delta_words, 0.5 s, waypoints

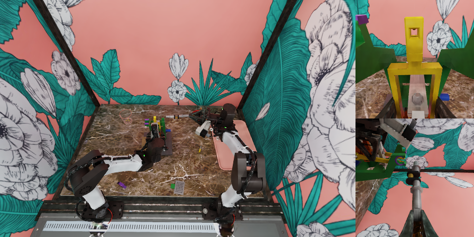R 80 604 509, -98 0 19, 0 -100 -1, 10. L -110 731 499, -7 17 98, 100 -2 7, 50. Camera 910, 1 78 63, 100 -2 0

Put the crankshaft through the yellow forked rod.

R right 0 close 10 L right 1 near 8 tipaway 10 tipleft 2 close 6
